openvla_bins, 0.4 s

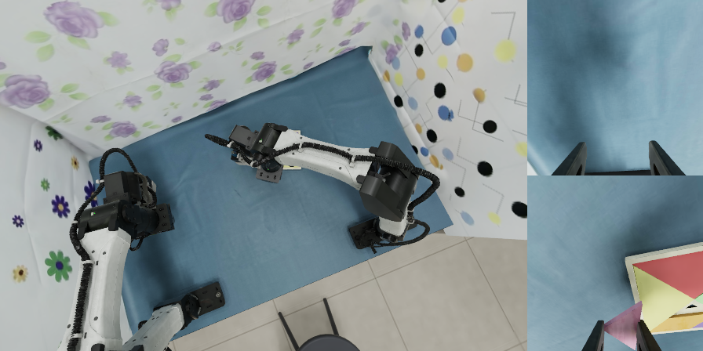R 26 -16 767, 6 21 97, 23 -95 19, 27. L -281 129 694, 0 20 98, 96 -26 5, 52. Camera 807, 0 -19 -98

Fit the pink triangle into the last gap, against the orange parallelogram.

139 114 133 129 139 184 62 128 128 128 128 128 128 144
